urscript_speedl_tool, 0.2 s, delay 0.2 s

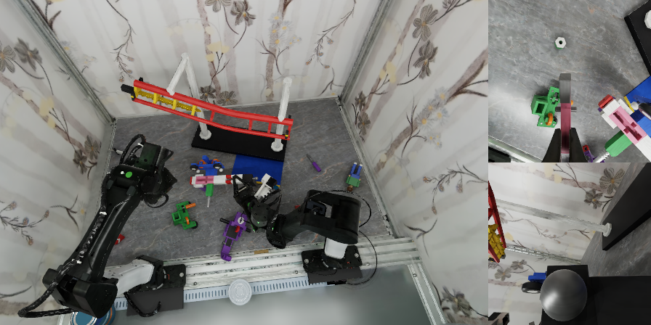R -41 794 396, -44 -1 90, 22 97 12, 19. L -273 745 348, -4 93 36, 72 -22 65, 9. Camera 961, -2 86 51, 100 2 0

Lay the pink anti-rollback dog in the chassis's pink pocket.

speedl(in_tool([0.000, 0.000, 0.000, 0.00, 0.00, 0.00]), a=5) # right
rq_move(245) # right
speedl(in_tool([-0.066, 0.081, 0.009, 0.08, -0.41, -0.60]), a=5) # left
rq_move(255) # left
